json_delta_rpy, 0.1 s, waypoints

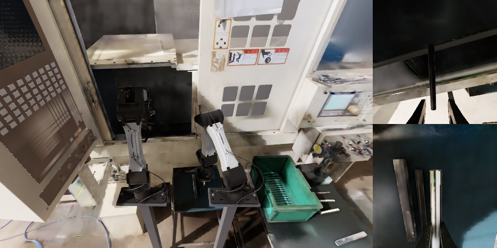R 241 -98 -69, 16 4 -99, 5 -100 -3, 12. L 399 237 213, 13 0 -99, -16 -99 -2, 30. Camera -410 1 890, 78 1 -62, 1 -100 0

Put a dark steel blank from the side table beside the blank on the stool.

{"right": {"position": {"x": -4.0, "y": -0.9, "z": -8.8}, "rotation": {"roll": -1.5, "pitch": -0.6, "yaw": 0.6}, "grip": 0.00}, "left": {"position": {"x": -0.8, "y": 0.2, "z": -0.1}, "rotation": {"roll": 0.1, "pitch": -0.2, "yaw": 0.0}}}
